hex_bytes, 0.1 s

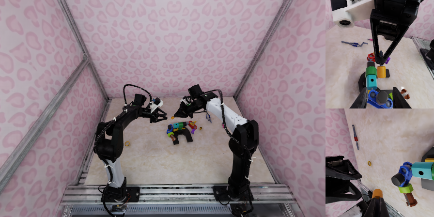R 75 663 520, -73 69 6, 68 73 -11, 5. L 5 667 516, 96 29 0, 6 -21 -98, 35. Camera 872, -1 75 66, 100 1 0

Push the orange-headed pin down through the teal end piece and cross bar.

800800800800800800FFF80980581A8008008009F4
